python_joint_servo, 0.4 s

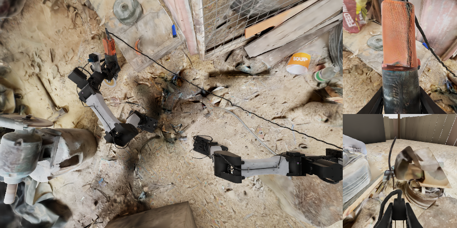R joints -68 92 75 7 0 0, 194 -714 334, 37 -91 -16, -93 -37 0, 21. L joints 60 68 63 -43 52 40, 259 416 266, 89 -3 -46, -3 -100 2, 52. Camera 158 -122 1091, -5 17 -98, 34 -92 -18
right.servo_j([-1.189, 1.607, 1.313, 0.126, -0.002, -0.005])
right.gripper.move(0.021)
left.servo_j([1.052, 1.186, 1.104, -0.755, 0.913, 0.690])
left.gripper.move(0.052)

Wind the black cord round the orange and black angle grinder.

right.servo_j([-1.170, 1.508, 1.234, 0.107, -0.047, -0.012])
right.gripper.move(0.000)
left.servo_j([1.030, 1.144, 1.072, -0.747, 0.897, 0.669])
left.gripper.move(0.011)
